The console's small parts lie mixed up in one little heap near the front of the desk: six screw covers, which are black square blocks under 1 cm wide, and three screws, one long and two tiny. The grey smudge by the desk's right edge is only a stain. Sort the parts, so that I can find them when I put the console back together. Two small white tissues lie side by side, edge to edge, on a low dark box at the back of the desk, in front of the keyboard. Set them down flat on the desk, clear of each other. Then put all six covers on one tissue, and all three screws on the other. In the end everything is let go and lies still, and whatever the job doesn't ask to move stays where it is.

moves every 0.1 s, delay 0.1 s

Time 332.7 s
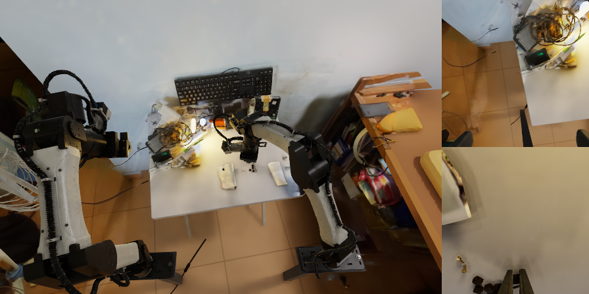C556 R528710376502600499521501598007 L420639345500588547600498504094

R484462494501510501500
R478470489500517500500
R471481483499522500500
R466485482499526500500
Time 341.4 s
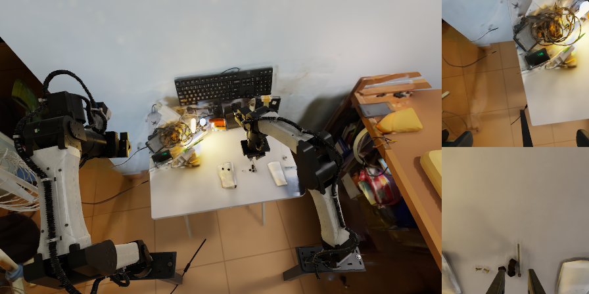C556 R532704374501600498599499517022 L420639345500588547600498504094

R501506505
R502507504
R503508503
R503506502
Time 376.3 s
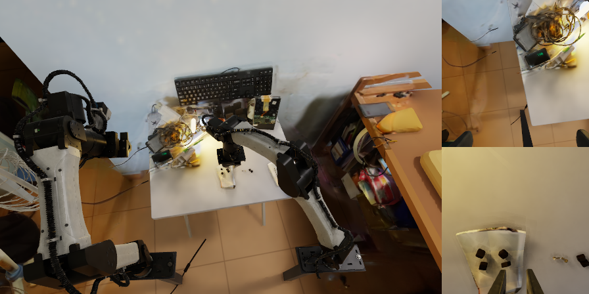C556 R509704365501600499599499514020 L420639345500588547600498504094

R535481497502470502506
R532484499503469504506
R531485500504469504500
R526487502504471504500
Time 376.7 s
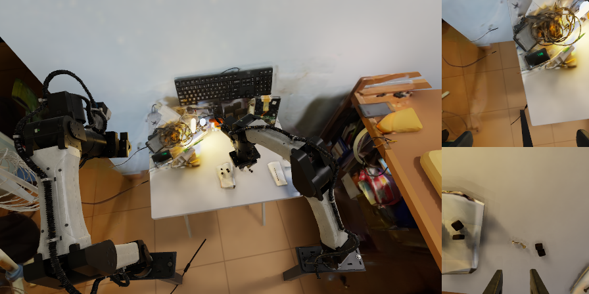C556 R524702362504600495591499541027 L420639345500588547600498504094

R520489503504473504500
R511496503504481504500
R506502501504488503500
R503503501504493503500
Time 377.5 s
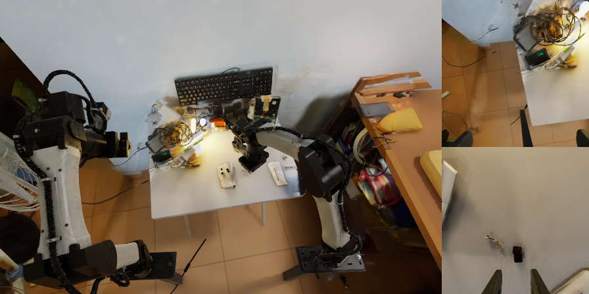C556 R531707362503600496577500564028 L420639345500588547600498504094

R501497502503499502500
R501499502503500502500
R502500500
R502497501
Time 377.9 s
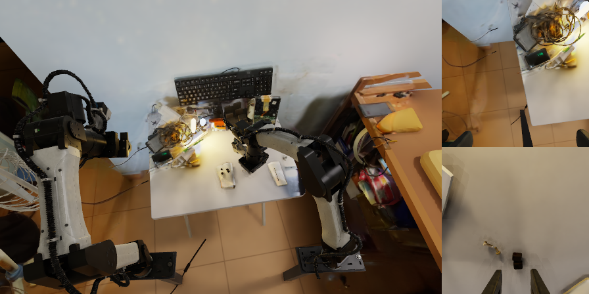C556 R531709363502600497577500564028 L420639345500588547600498504094

R501495501
R501493501
R501493501
R502493500
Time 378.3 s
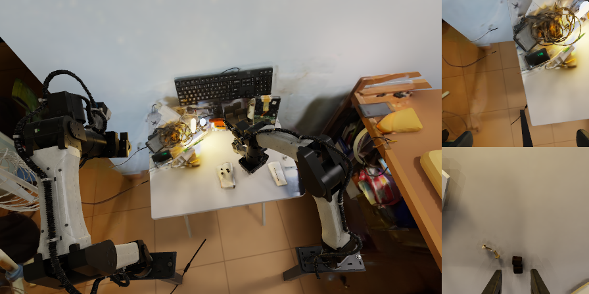C556 R531710363502600498577500564028 L420639345500588547600498504094

R502493500
R502493500
R501492501
R500492502
R499495501
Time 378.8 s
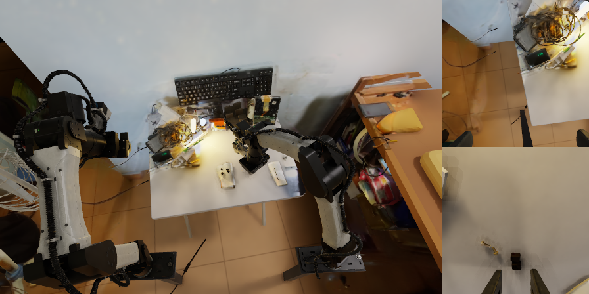C556 R531709363501600498577500564028 L420639345500588547600498504094

hold
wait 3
R500504500
R500507499
R500510499
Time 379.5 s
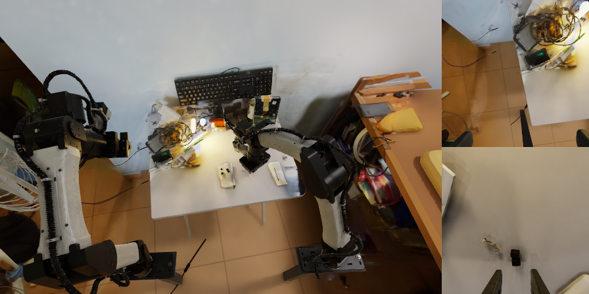C556 R531708363500600499577500564028 L420639345500588547600498504094

R500511499
R500511500
R499509501
R500507500
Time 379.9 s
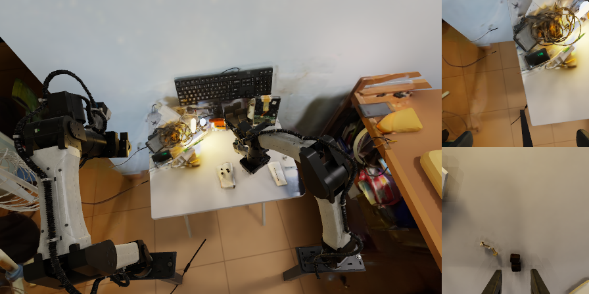C556 R531710363500600500577500564028 L420639345500588547600498504094

R500506500
R500506500
R500506499
R500506499
R500506499
R500506499
R501506499
R501506499
R501506499
R501505499
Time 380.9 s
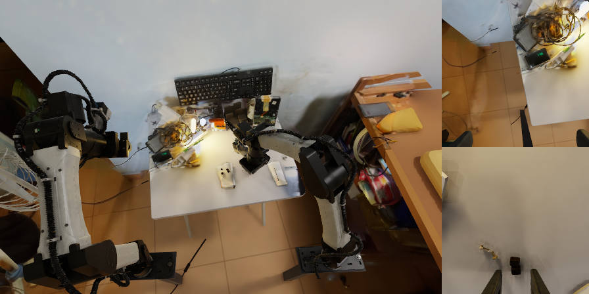C556 R531710363500600500577500564028 L420639345500588547600498504094

R500503499
hold
hold
R500501499500500500495
R500501500500500500495
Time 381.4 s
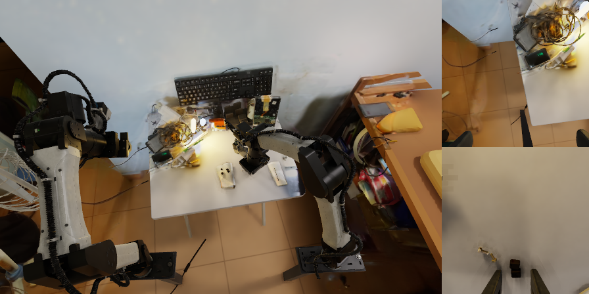C556 R531711363500600499577500564028 L420639345500588547600498504094

R500501499499500500495
R500501499499500500495
R500501499499500500495
R501501499499500499495
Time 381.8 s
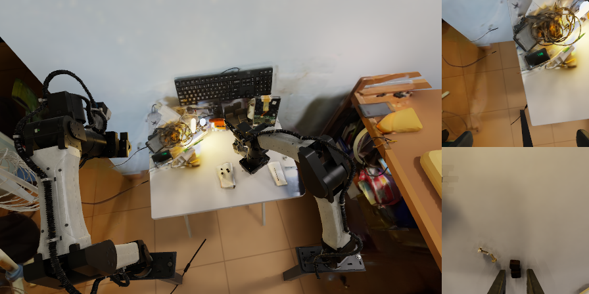C556 R531711363500600500577500564019 L420639345500588547600498504094

R501501499500500499495
R501501499500500499495
R500501499499500500495
R501501499499500500495
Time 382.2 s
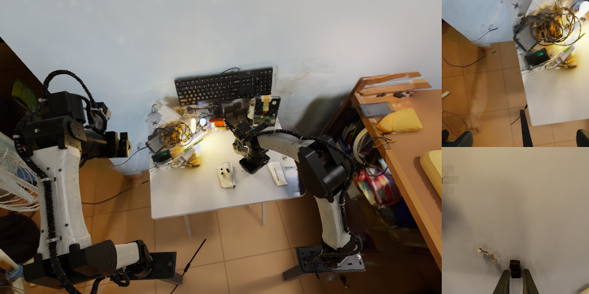C556 R531711363500600500577500564012 L420639345500588547600498504094

R501501499499500500495
R501501499499500500495
R501501499500500500495
R501501499500500499495
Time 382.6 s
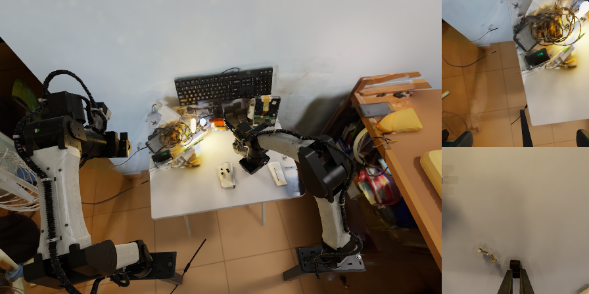C556 R531711363500600500577500564007 L420639345500588547600498504094

R501501499499500499495
R500488499499500500508
R499476499
R493465498499499500500
R486456497500498500500
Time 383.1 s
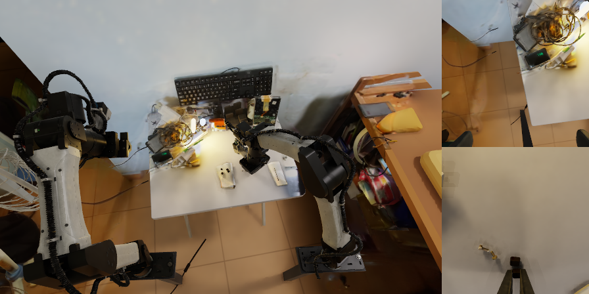C556 R531709363501600499577500564007 L420639345500588547600498504094

R474462493500496500500
R465473486499494499500
R459483482498492498500
R458490482497493498500
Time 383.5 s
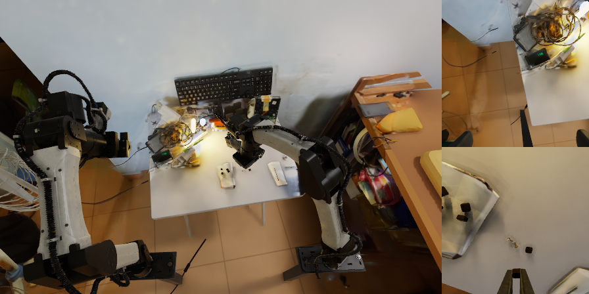C556 R522700363499600501573500568007 L420639345500588547600498504094

R460490484498494498500
R463488486499496499500
R475487489
R480493490499499499500
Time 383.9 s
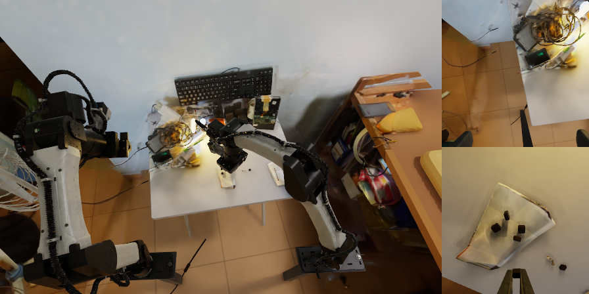C556 R509700360500600500567500575007 L420639345500588547600498504094

R484498491499499499500
R487500493
R491502493
R495501495
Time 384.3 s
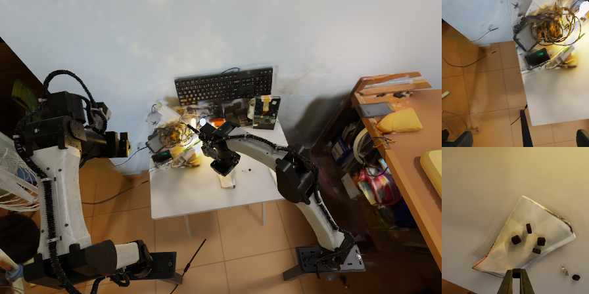C556 R503703357501600499564500577007 L420639345500588547600498504094

R496500498
R497503498
R496505499
R496505499
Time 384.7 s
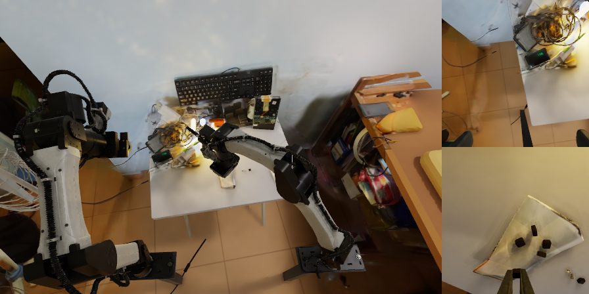C556 R503704356502600498564500577007 L420639345500588547600498504094

R495504500
R495505500
R495505500
R495503500
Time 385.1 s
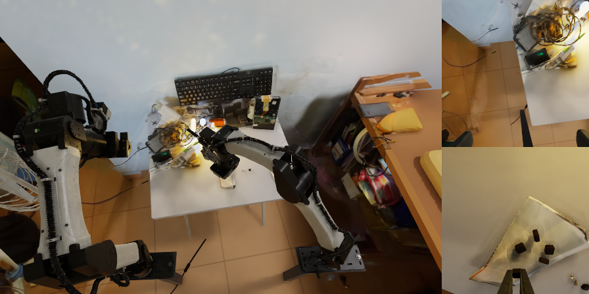C556 R504706356502600498564500577007 L420639345500588547600498504094

R495501500
R495498500
R496498499
R496498499
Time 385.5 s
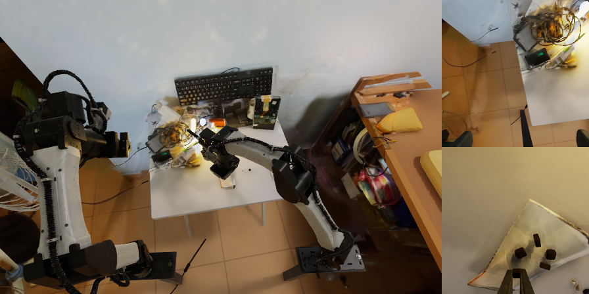C556 R503707356501600499564500577007 L420639345500588547600498504094

R497498499
R497497499
R498497499
R499497500
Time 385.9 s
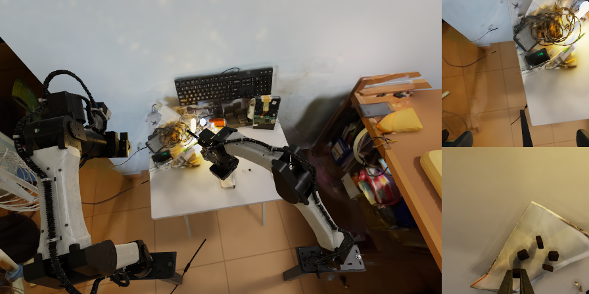C556 R503708356501600499565500576007 L420639345500588547600498504094

R500497500
R500497501
R500497501
R500497501
R500497501
R500498500
R500498501
R500498501
R500498501
R500498501
R500498500
R500498500
R500498500
R500498500
R500498500
R500498500
R500498500500500500514
R500498500500500500511
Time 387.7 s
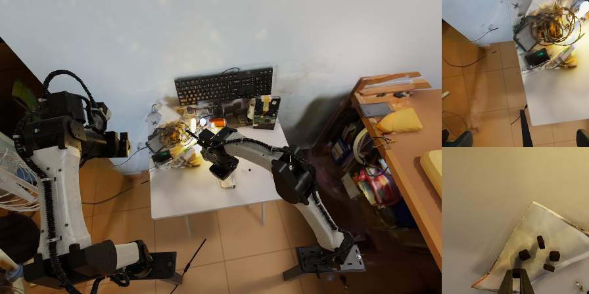C556 R502708356501600499565500576010 L420639345500588547600498504094

R500498500500500500505
hold
hold
hold
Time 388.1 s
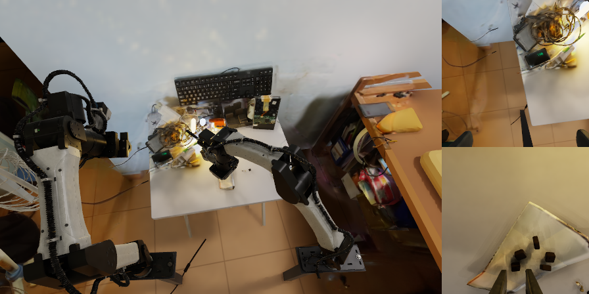C556 R502708356501600499565500576018 L420639345500588547600498504094

hold
R502485501
R504472502
R518469506500498500500
R532473509500496500500
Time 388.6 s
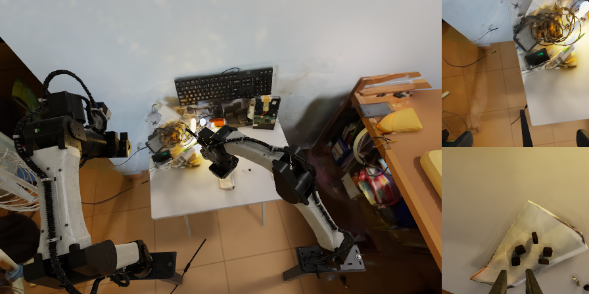C556 R502705356500600500565500576018 L420639345500588547600498504094

R538481507499495499500
R545492509498495498508
R545501508497494497508
R545505508498492498500
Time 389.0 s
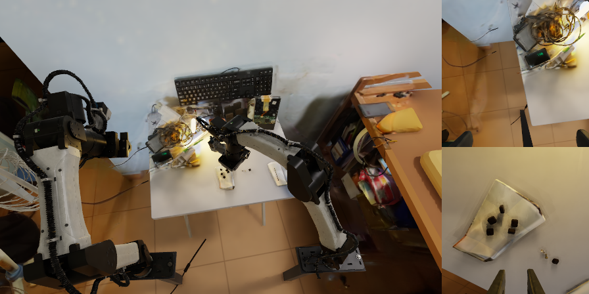C556 R513698360499600500563500578023 L420639345500588547600498504094

R531503508499493499500
R526503510501493501500
R522504512502493502500
R523506509501493501500
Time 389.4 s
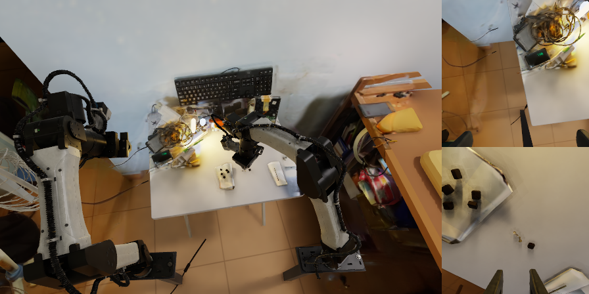C556 R524699363502600498561501579026 L420639345500588547600498504094

R515510508502495501500
R508514508502497501500
R502515505502497501500
R500512505502498501500
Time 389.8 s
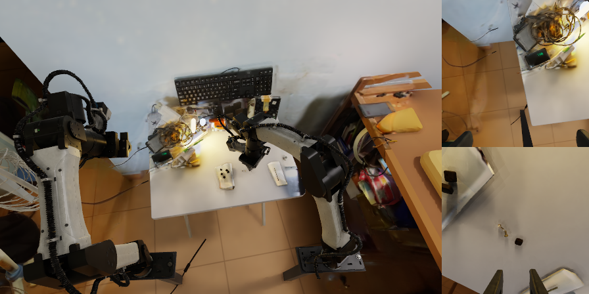C556 R529702364502600497557501582026 L420639345500588547600498504094

R500512505
R500513504
R501513503
R501514502
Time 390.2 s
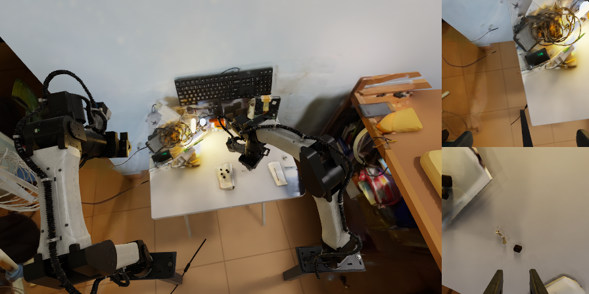C556 R529704365501600499557501582026 L420639345500588547600498504094

R501515502
R501515502
R501513502
R502511502
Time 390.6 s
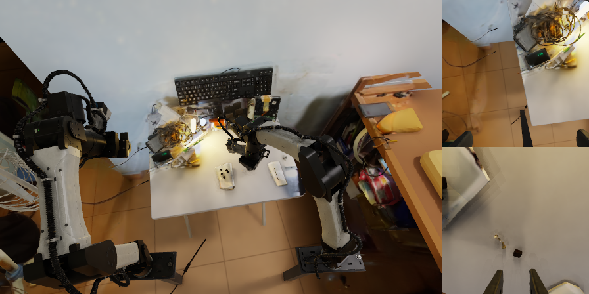C556 R529705365500600499557500582026 L420639345500588547600498504094

R501510502
R502510501
R502510501
R502510500
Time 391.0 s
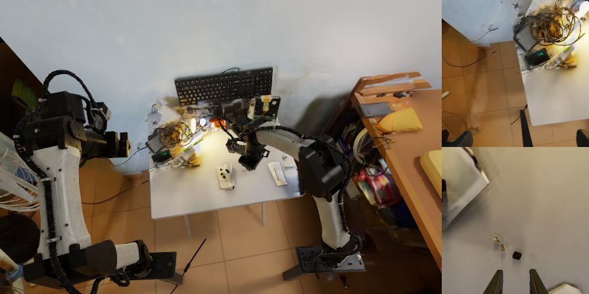C556 R529706365500600500556500583026 L420639345500588547600498504094

R501508500
R501507500
R502507499
R502506499
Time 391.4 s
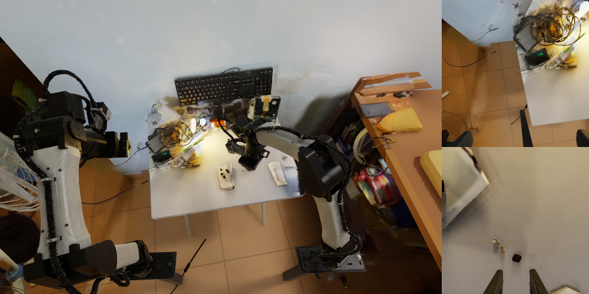C556 R529707365500600500556500583026 L420639345500588547600498504094

R501504499
R501502500
hold
hold
